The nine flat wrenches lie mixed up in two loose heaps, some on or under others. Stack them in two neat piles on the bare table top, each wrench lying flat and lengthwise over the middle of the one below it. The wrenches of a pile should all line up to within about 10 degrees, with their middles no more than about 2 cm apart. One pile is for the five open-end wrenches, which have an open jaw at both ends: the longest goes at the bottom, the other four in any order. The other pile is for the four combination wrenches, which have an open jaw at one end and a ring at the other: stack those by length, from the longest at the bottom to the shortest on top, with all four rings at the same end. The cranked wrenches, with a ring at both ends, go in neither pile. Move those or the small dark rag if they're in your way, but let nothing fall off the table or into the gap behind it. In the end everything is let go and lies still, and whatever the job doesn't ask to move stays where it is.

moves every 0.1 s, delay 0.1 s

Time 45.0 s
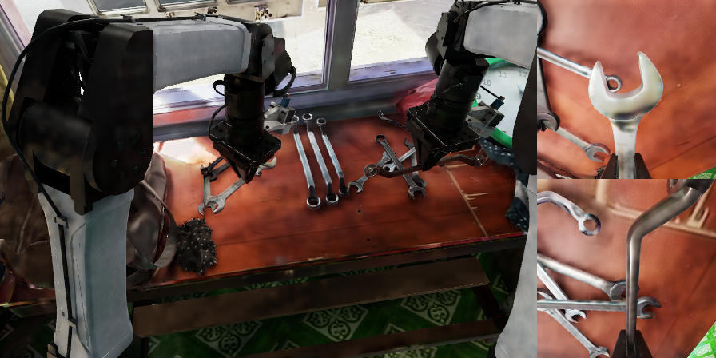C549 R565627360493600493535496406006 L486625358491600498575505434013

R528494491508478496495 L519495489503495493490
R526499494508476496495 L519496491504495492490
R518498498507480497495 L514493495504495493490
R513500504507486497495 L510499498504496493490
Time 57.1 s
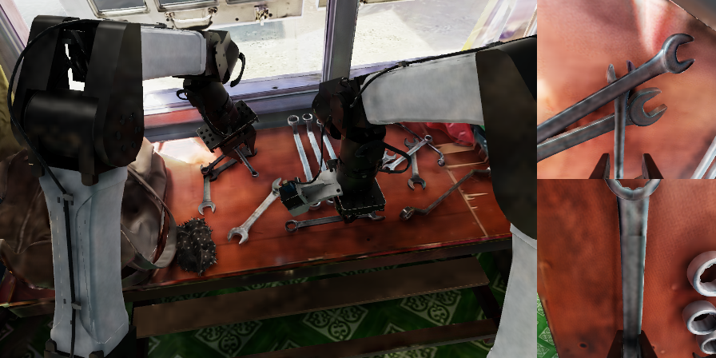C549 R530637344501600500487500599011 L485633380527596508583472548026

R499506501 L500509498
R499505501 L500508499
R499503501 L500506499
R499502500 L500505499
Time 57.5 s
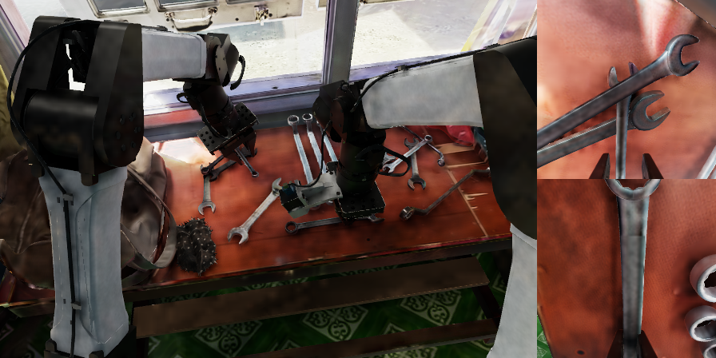C549 R530638345500600501487499599011 L485634380527596508583472548026

R499502499 L500505498
R500502498 L500505498
R500502499 L499505498
L499505498
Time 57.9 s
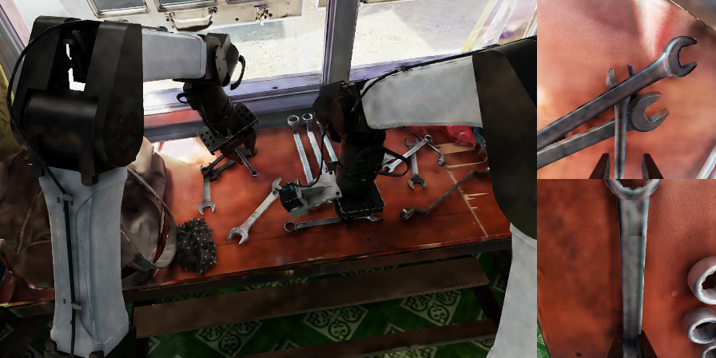C549 R530638345500600501487499599011 L485634380528596508583472548026

L499504498
L499503499
L499503499
L500502500
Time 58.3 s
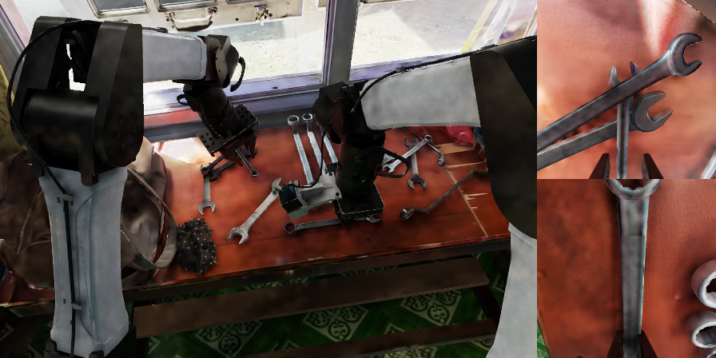C549 R529639344500600500486500599011 L485635380528596508583472548026

L500502500
hold
hold
L500502500
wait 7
R500499500500500499515 L500499500500500500474
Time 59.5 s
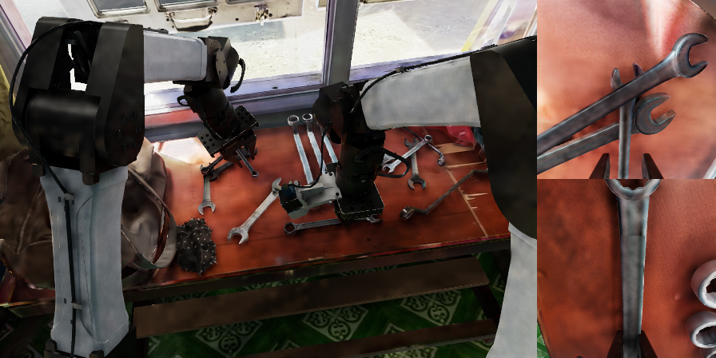C549 R529639344500600500486500599011 L484635380528596507583472548026

R500499500500500500515 L500499500500500500474
R500499500500500500513 L500499500500500500490
L500499500500500500493
L500499501501500500493
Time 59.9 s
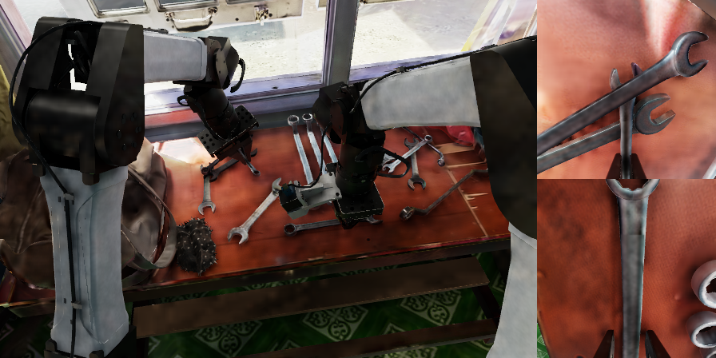C549 R529639344500600500486500599024 L485635380528596507583472548007

L500499501501500500493
R500483500 L500486500
R500466500 L500474500
R500459501 L500463500
R501458501 L501456501
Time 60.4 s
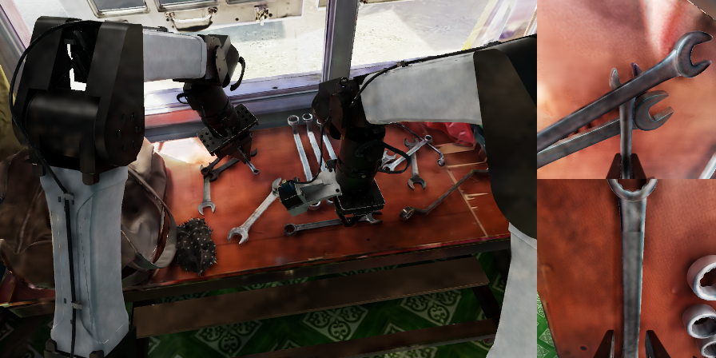C549 R529633345500600500486500599024 L485633380527596506584473548007

R502471497500524500500 L500464499508522502493
R503484494498547500500 L500472498515545504493
R502491495498567500500 L500478497521564505493
R501492498499578500500 L500481499524574505493
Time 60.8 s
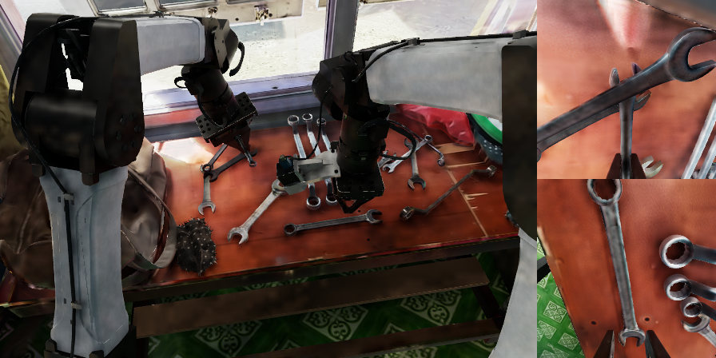C549 R529628345500600499508501600024 L485628380527596505592473527007

R500492500500583500500 L500481501526579505493
R501492501500586500500 L501481503528581505493
R500492502501587500500 L501482502520561502493
R500492503501588500500 L501483501511540500493
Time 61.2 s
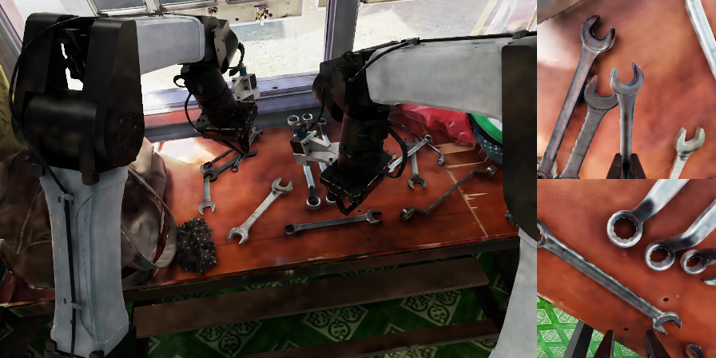C549 R530628342500600496581502559024 L484628378526596504583479448007

R499492503501588500500 L501484499504523498493
R499492504501588500500 L501490496498515497493
R509490514503570500500 L500500490493511497493
R518488525504551499500 L501505488491509497493
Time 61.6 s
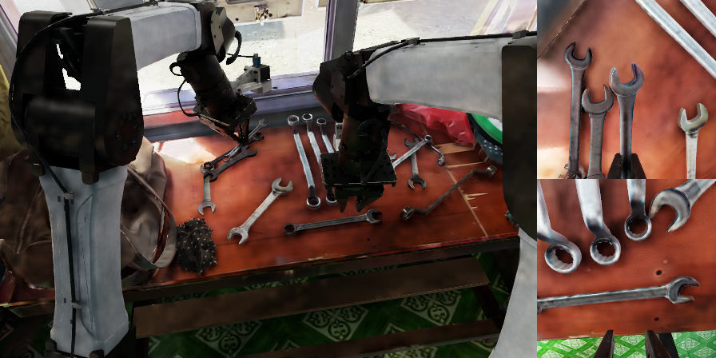C549 R529628342499600496599500485024 L484624380528596502571481432007

R527489534504535499500 L502504487491507497493
R534495537503526498500 L503501488492506497493
R534501533501519497500 L503499490493505497493
R533503530501516496500 L503499491493504496493
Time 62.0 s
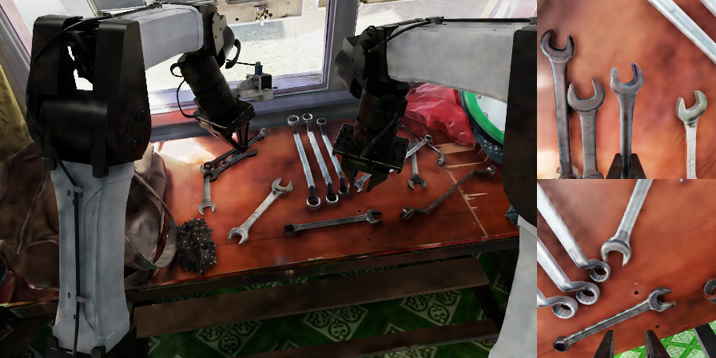C549 R536625351497600500590503457024 L483626377528596494567476430007

R533501532501514496500 L502500491493504496493
R534500532502513495500 L502500491493504496493
R536501533502513495500 L502500490493504497493
R537503532502513495500 L503500490493504497493
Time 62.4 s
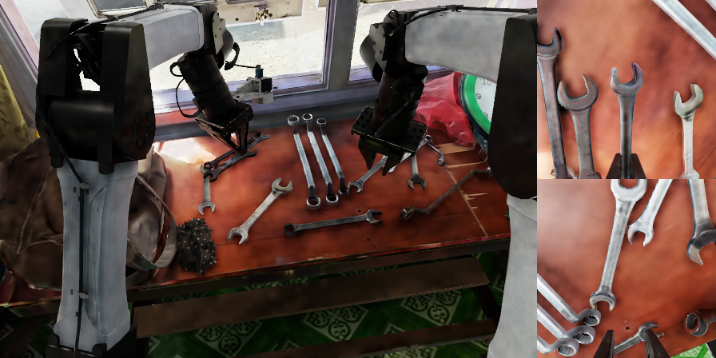C549 R546626362498600501583502445024 L483627376529595487564471429007

R536504531501513495500 L503500490493504496493
R536505531501514495500 L503501490492504496493
R537505531501514495500 L502501489492504496493
R536505529501513495500 L502500489492504496493
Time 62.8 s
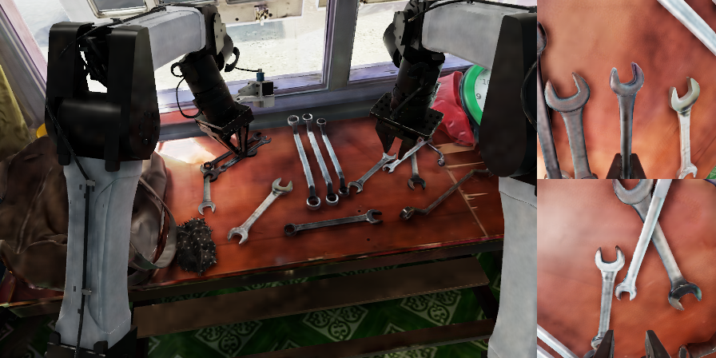C549 R555627373499600502576502435024 L483628375530594481562466429007

R535507527501515495500 L502500488492504496493
R532509523501515495500 L503499489491504496493
R524508516500513496500 L503499490492504496493
R517511509500511496500 L503506491493503496493
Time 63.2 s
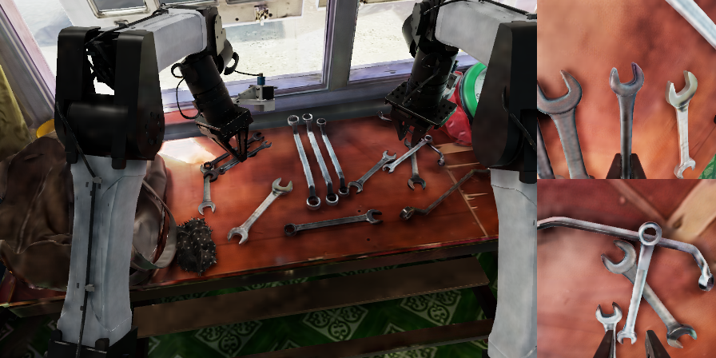C549 R563629381501600504569503427024 L483629374530592476559462428007

R511512504500510496500 L503510491494502497493
R509512503500509496500 L502513492495501497493
R509514503501508496500 L503514492496501497493
R508514502500506496500 L503512493496501497493
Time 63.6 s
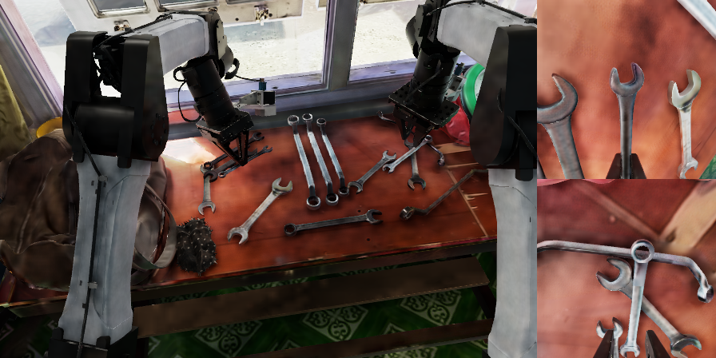C549 R564631382501600504563502422024 L483632373531591472557459428007

R508513501500505496500 L503508494497500497493
R508509502501504496500 L503504496497500497493
R508508502500503496500 L503502495498500498493
R508507502500503496500 L503501495498500498493
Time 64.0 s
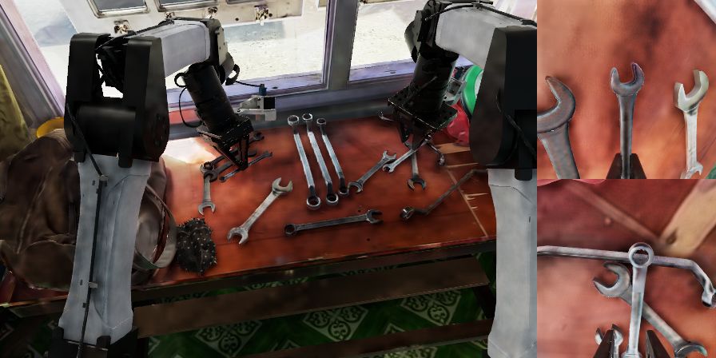C549 R564633382501600504562502421024 L483633373531591472556459428007

R508505502500503496500 L503501495498500498493
R507504502501503497500 L503501495498500498493
R505506502501502498500 L502503497
R503508501 L501506498
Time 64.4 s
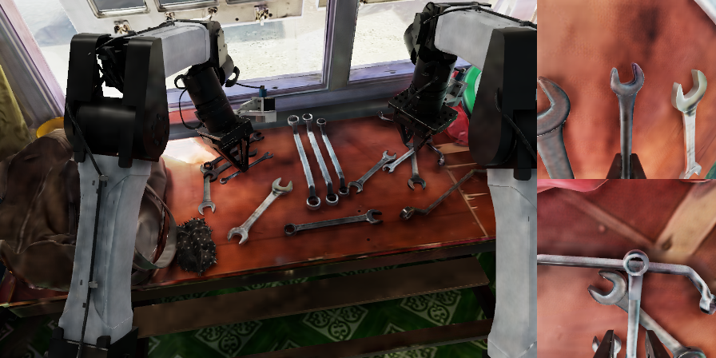C549 R566634382504600504560501420024 L483634372532590470556457429007

R502509500 L501507499
R501509499 L500509500
R501510499 L500510500
R501508499 L500508501
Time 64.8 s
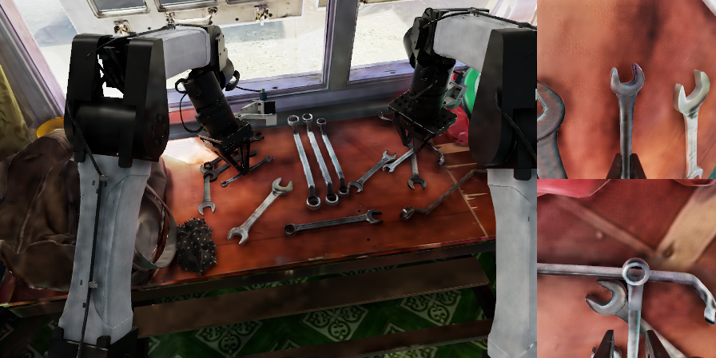C549 R566636382505600505559501420024 L483636372533590470556456429007

R501505499 L500506500
R501503499 L500503501
R501503499
R501502498
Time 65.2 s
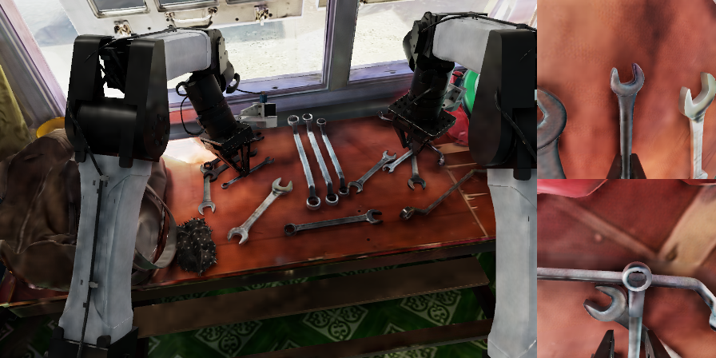C549 R566637383505600505559501420024 L483637372533590470556456429007

R500502498
R500502498
R500502498
hold
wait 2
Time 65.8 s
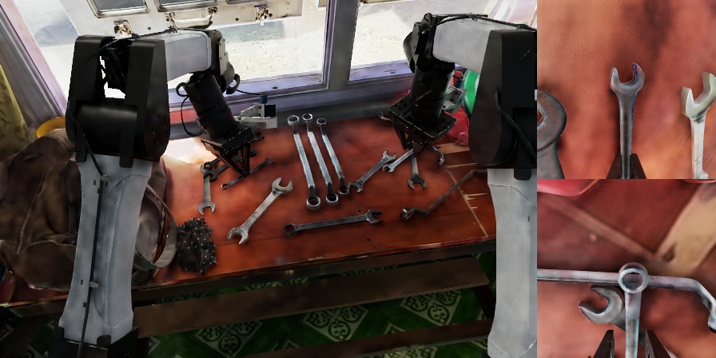C549 R566638382505600504559501419024 L483637372533590470556456429007

hold
L501487500
L501474500
L501478500507499505493
L501486499514499509493
L499491498513499509493
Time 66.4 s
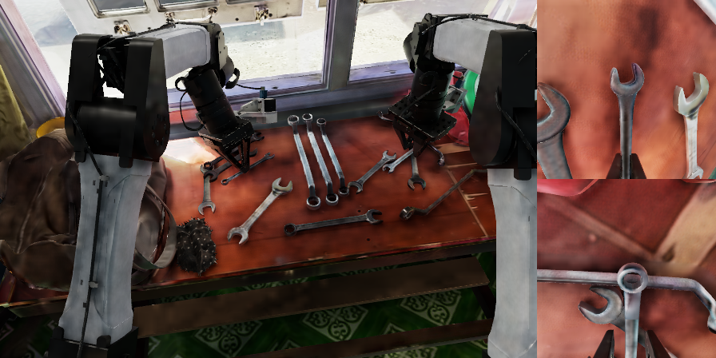C549 R566638382505600504559501419024 L483636371531591471557458429007

L501487506514499507493
L503484515513499504493
L500486510509499503493
L500490507506499503493
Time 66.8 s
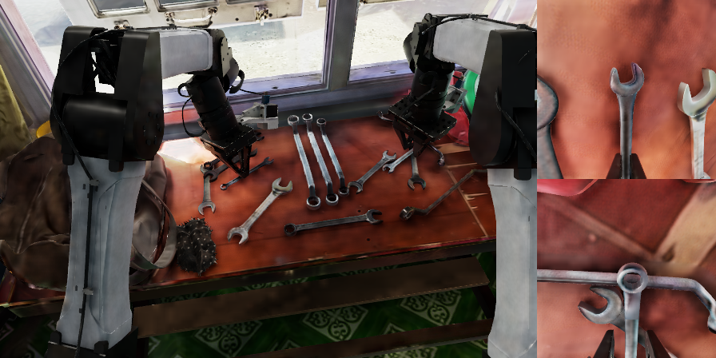C549 R566638382505600504559501419024 L483636371527594478559466427007

L500493505506499502493
L501496503505500502493
L501499502504500501493
L502499503504500501493
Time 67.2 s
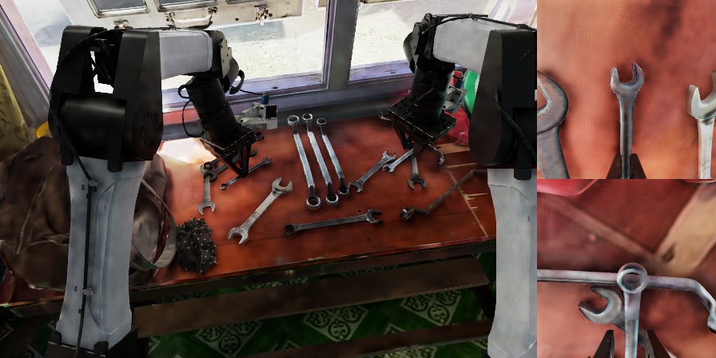C549 R566638382505600504559501419024 L483637371526594479560467427007

L502500503504500501493
L502500503503500501493
L502500503503500501493
L502500503503500501493
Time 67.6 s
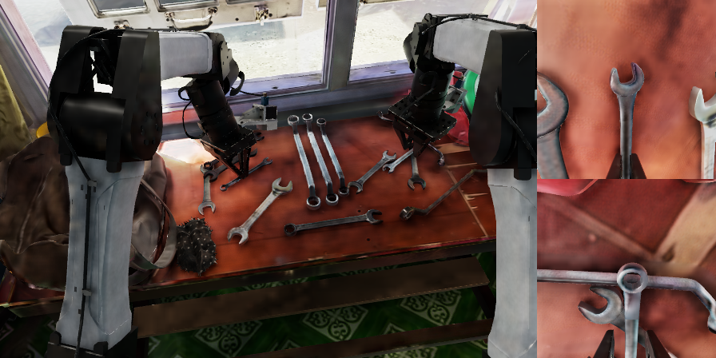C549 R566638382505600504559501419024 L483637371526594480560468426007

L502500503503500501493
L502500503503501501493
L502500503503501501493
L502499502
L502500502
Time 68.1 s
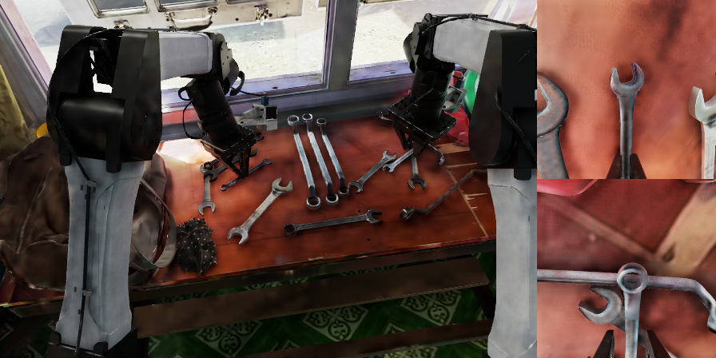C549 R566638382505600504559501419024 L483637371526595481560469426007

L501499501
hold
hold
hold
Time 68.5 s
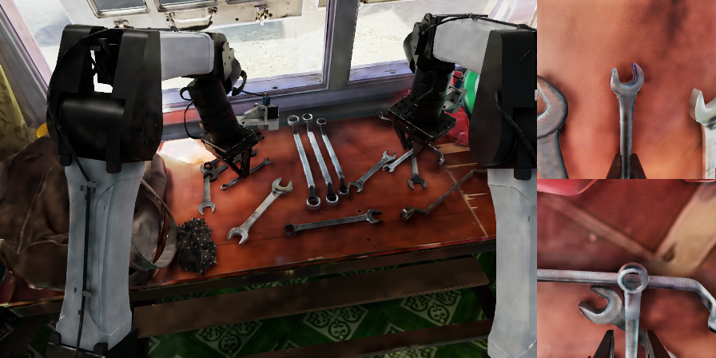C549 R566638382505600504559501419024 L483637371525595482560470425007

L500499500500500500514
L500499500500500500514
L500499500500500500512
L498501501
L498501501
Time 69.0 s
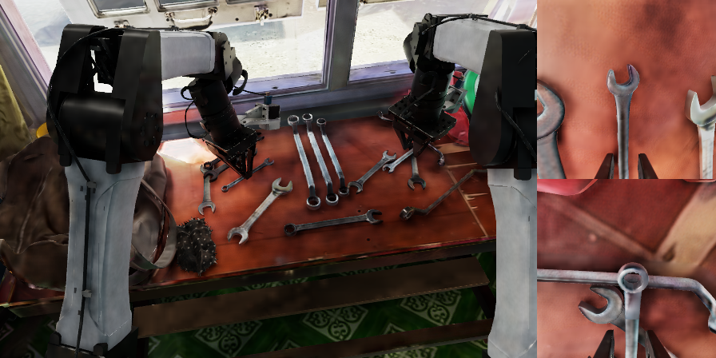C549 R566638382505600504559501419024 L484637371525595482559470425020

L498501501
L497485501500499501500
L497469501501499502500
L496463506504498505500
L494460508505497507500
L488470514505496509500
